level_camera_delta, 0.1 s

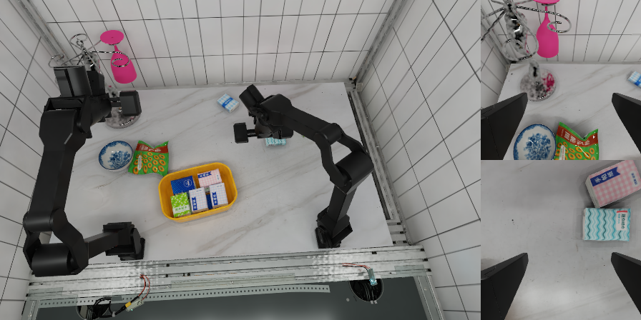R 73 793 509, -3 96 28, 99 0 12, 86. L -352 587 499, -6 62 79, 100 1 7, 86. Camera 893, 0 88 47, 100 0 0

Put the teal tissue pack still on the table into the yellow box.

R548511537500505500499 L500500500
